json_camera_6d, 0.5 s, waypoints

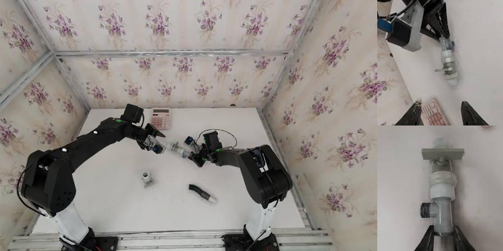R 14 157 867, -61 18 77, 52 -64 57, 25. L -131 70 779, 62 29 72, -53 84 12, 51. Camera 791, 1 -64 -77
{"right": {"position": [0.014, 0.157, 0.867], "rotation": [-0.598, -0.745, -0.297, 0.518, -0.642, 0.566], "gripper": 0.025}, "left": {"position": [-0.131, 0.070, 0.779], "rotation": [0.577, 0.454, -0.679, -0.527, 0.842, 0.116], "gripper": 0.051}}

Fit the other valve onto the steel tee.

{"right": {"position": [0.014, 0.157, 0.867], "rotation": [-0.598, -0.745, -0.297, 0.518, -0.642, 0.566], "gripper": 0.000}, "left": {"position": [-0.160, 0.120, 0.700], "rotation": [0.546, 0.804, -0.235, -0.833, 0.550, -0.052], "gripper": 0.063}}
